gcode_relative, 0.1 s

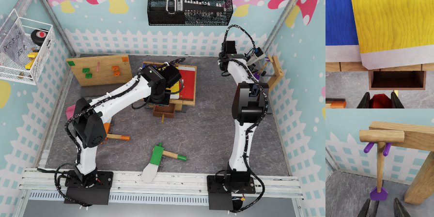R 518 -444 169, 23 -90 -37, -97 -24 0, 29. L 317 18 164, 28 0 -96, -10 -99 -3, 26. Camera -139 -19 922, 48 2 -87, 4 -100 0

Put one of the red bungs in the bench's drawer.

T2 G91 G1 X-0.6 Y0.0 Z-3.5 A0.1 B0.2 C0.1 S0.0
